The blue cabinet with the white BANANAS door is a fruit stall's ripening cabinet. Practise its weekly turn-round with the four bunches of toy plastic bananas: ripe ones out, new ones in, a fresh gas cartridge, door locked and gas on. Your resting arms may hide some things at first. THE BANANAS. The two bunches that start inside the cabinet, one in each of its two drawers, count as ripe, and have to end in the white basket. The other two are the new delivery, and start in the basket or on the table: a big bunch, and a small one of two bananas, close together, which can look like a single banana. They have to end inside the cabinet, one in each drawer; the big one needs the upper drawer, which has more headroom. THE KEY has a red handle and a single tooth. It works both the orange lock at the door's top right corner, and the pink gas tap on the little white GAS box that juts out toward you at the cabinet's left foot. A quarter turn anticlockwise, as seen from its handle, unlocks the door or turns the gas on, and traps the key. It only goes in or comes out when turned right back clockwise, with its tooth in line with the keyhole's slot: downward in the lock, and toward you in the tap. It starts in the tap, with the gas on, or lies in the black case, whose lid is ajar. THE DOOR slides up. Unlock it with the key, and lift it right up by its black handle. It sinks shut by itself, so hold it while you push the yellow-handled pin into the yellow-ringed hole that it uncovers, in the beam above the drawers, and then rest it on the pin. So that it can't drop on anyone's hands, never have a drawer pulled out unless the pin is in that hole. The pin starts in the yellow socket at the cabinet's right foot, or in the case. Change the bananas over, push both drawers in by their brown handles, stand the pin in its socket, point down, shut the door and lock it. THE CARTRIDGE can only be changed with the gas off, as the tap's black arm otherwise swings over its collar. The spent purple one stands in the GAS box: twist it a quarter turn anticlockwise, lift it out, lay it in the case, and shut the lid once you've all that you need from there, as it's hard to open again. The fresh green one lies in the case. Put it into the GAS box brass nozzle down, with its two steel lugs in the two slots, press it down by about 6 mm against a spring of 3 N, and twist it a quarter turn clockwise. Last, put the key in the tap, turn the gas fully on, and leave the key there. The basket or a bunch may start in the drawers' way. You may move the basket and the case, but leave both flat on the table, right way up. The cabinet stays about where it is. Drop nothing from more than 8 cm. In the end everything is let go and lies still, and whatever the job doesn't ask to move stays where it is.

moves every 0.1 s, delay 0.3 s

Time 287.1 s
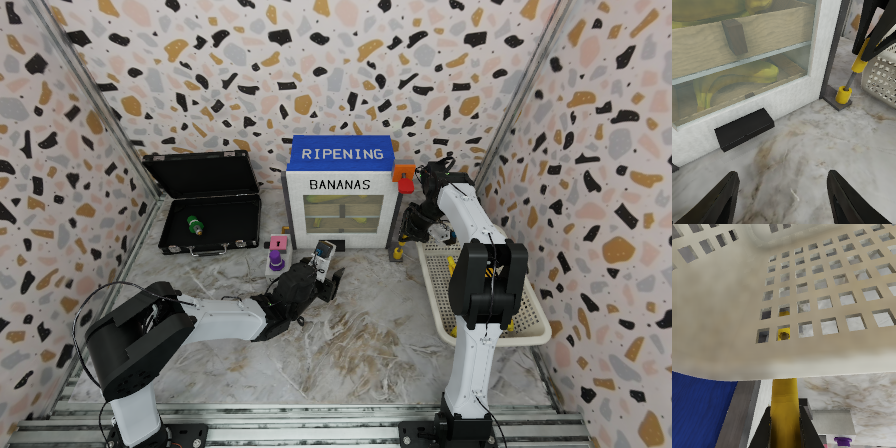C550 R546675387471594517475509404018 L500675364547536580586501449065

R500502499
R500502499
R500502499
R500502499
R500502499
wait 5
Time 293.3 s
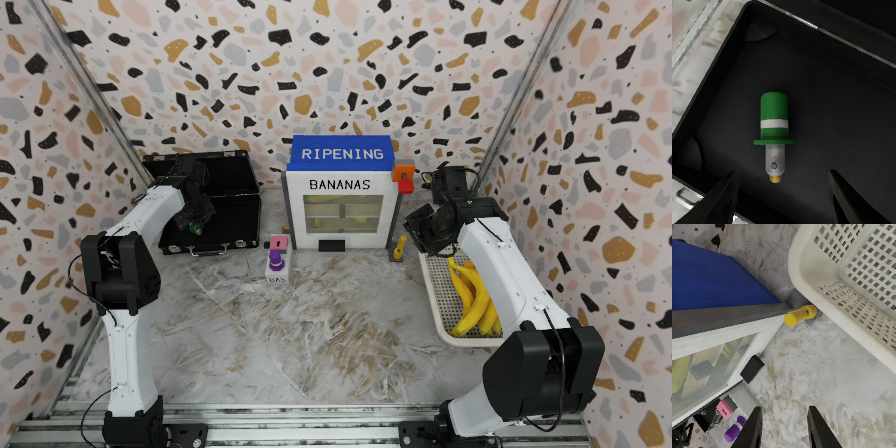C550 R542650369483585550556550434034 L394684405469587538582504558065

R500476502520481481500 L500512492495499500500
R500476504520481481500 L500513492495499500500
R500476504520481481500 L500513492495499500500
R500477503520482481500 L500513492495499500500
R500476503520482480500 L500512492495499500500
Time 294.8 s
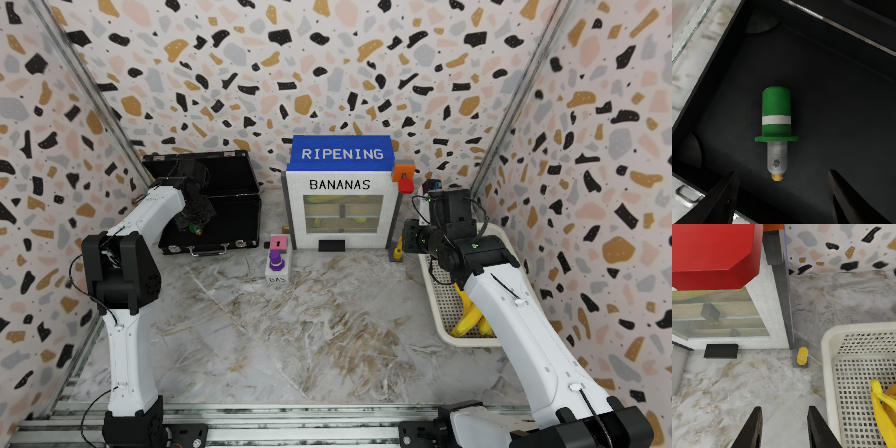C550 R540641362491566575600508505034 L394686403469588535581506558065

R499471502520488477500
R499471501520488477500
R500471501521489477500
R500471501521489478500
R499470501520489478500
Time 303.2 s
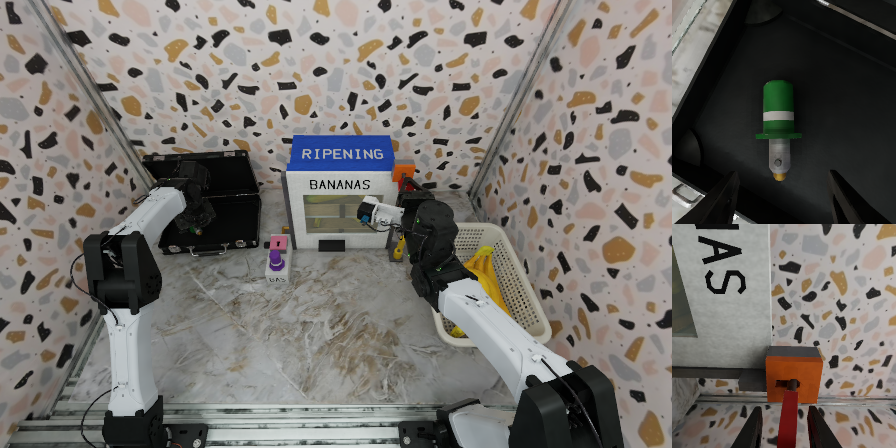C550 R543622383499503600498400503034 L394687402469589533581507558065

R500505500
R500505500
R500505500
R500505500
R500505500
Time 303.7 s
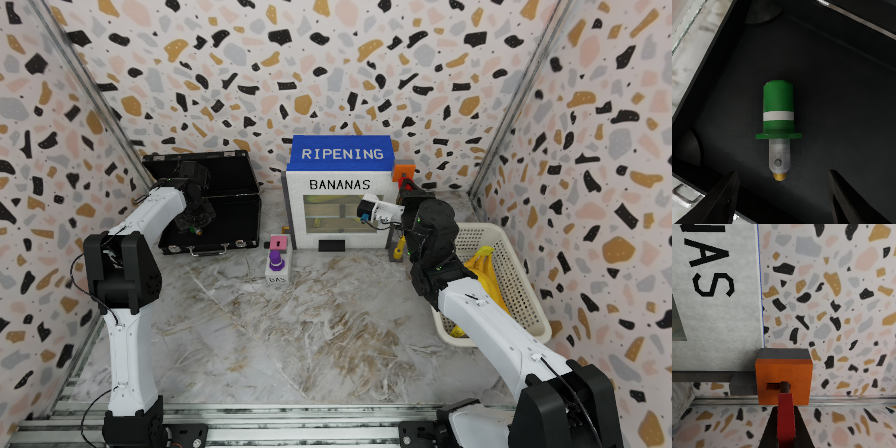C550 R543620384498501600499400501009 L394687402469589533581507558065

R500505500
R500505500
R500503501
R500501501
R500501501499500516500
R500501501498500532500
R500501501498500546500
R500502501497500553500
R500501501497500557500
R500501501497500559500
R500501501498500560500
R500501501498500561500
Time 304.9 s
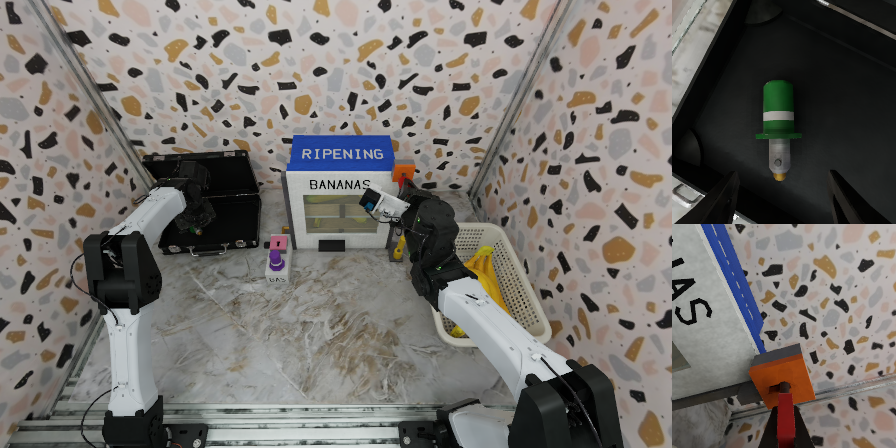C550 R541620384498501600537407501009 L394687402469589533581507558065

R500501501498500561500
R500501501498500562500
R500501501498500562500
R500501501498500562500
R500501501498500545500
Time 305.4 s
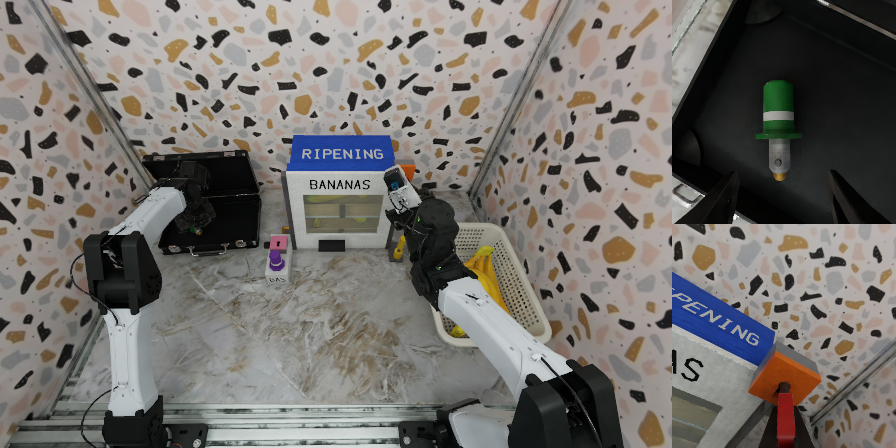C550 R538619384498501600588452502009 L394687402469589533581507558065

R501500501499500529500
R501500501499500515500 L496507504502500504500
R501500501499500509500 L492513507504500508500
R501500501499500500500 L489517510504500508500
R501500501499500494500 L490513514505501506500
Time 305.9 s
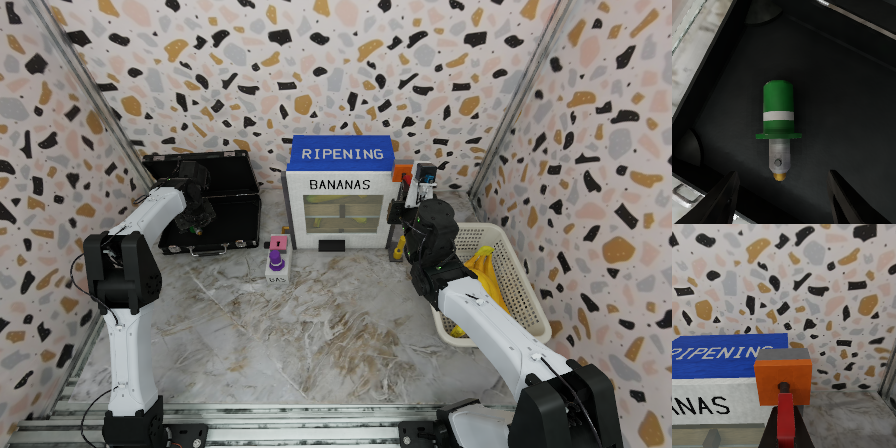C550 R536617384498501600600505502009 L394687402468589533581507558065

R501500501500500490500 L491508517506501505500
R501500501500500491500 L493511513504500503500
R501500501500500493500 L494516509
R501500501500500496500 L494519507
L494522507
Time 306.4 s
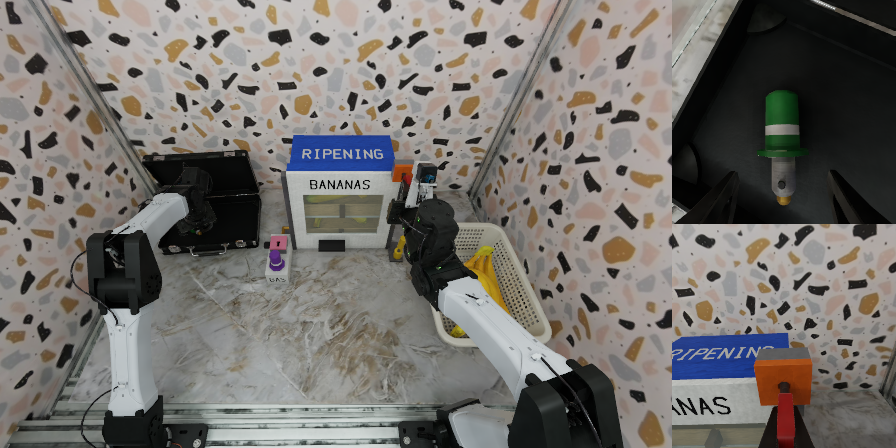C550 R536617384498501600600503502009 L392690404463585537581510557065

L494525507
L493527506
L493523507
L494518506
L495515506
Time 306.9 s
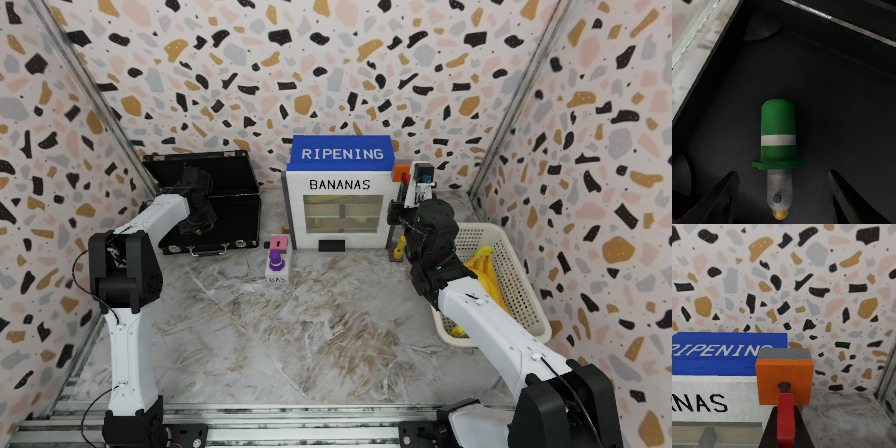C550 R536618384498501600600499502009 L391692406463585538582510557065

L496513506
L497513505
L497514505
L497514505
L497514505
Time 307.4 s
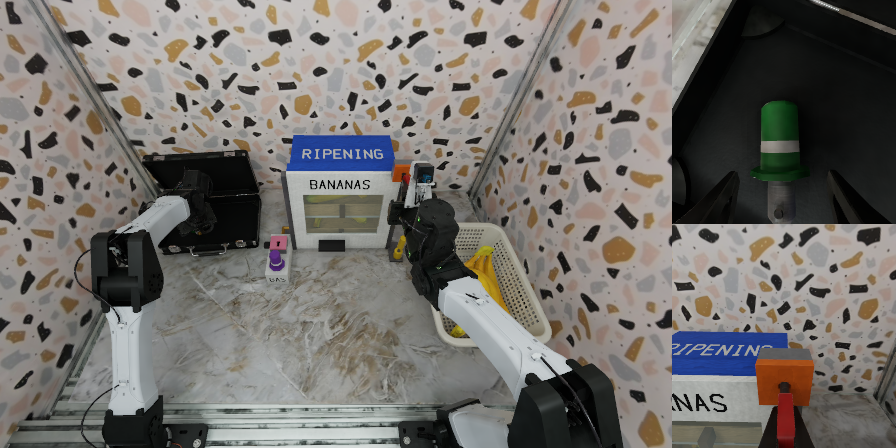C550 R536618384498501600600498502009 L390694407462585538581511557065

L497514505
L497514505
L497511504
L498505503
L498498503
L499495504
L499496503
L499496503
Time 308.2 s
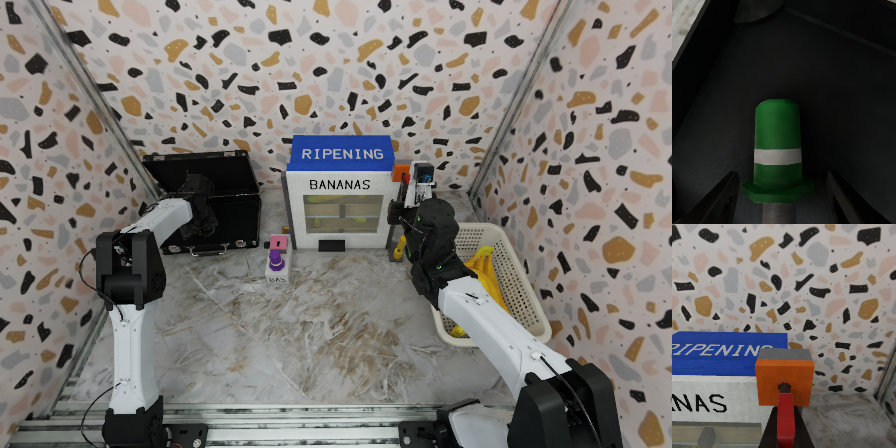C550 R536618384498501600600498502009 L390698407462585536581512557065

L499497502
L499497502
L499497502
L499497501
L499498501
L499498501
L499498501
L499498501
L499498501
L499498501
L499498501
L500498501
L500498501
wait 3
R500500499500500500528 L499499500500500500485
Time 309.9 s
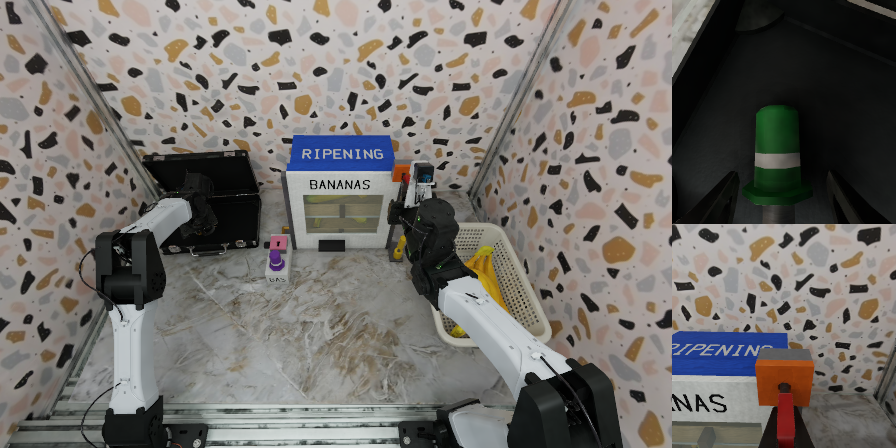C550 R536618384498501600600498502009 L389697408462585537581511557065

R500500499500500500528 L498499499500500500485
R500499499500500500516 L498499499500500500460
L498499499500500500460
R500498500 L500499499500500500460
R500497499 L500499499500500500460
R500497499 L501499499500500500460
